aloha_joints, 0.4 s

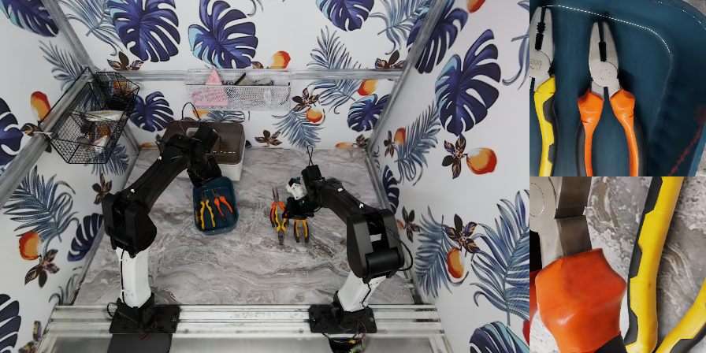R joints 14 99 66 -44 -30 6, 322 -145 83, 7 54 -84, 19 -83 -52, 16. L joints -23 119 117 -74 -4 -51, 420 136 168, 25 -3 -97, 46 -88 15, 39. Camera -119 -64 882, 62 0 -79, 0 -100 0
[-0.398, 2.068, 2.038, -1.294, -0.063, -0.891, 0.42, 0.237, 1.723, 1.155, -0.768, -0.526, 0.100, 0.17]

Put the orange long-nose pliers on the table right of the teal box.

[-0.409, 2.119, 2.102, -1.378, -0.056, -0.941, 0.40, 0.020, 1.663, 1.094, -0.898, -0.571, -0.106, 0.00]
